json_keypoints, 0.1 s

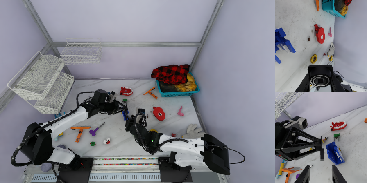R 228 -28 208, 87 41 -29, 22 -83 -51, 37. L 292 16 196, 21 -82 -54, 0 -55 84, 33. Camera -105 -70 883, 62 -1 -79, -1 -100 1
{"right": {"points": [124.0, -76.9, 243.1, 221.5, -4.3, 222.7, 234.2, -51.4, 194.1]}, "left": {"points": [266.9, 113.8, 259.8, 291.6, 1.0, 217.8, 291.5, 30.0, 173.4]}}

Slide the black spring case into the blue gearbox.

{"right": {"points": [124.0, -76.9, 243.2, 221.7, -4.8, 222.5, 234.1, -50.9, 194.4]}, "left": {"points": [268.7, 113.9, 266.0, 295.2, 8.6, 214.0, 295.8, 19.1, 196.9]}}
